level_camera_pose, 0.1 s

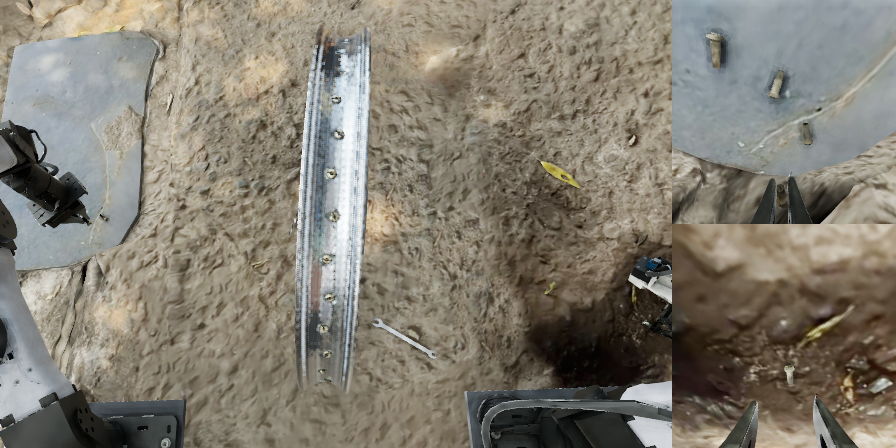R 576 823 117, -4 100 1, 72 2 69, 38. L -516 923 340, 11 99 -7, 72 -3 69, 7. Camera 870, 1 94 33, 100 -1 0
R644706279496600501572502569038 L371731335511599493572497569007

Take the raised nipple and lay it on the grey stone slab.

R647710278498600499571502571039 L368736334509599492568500573000
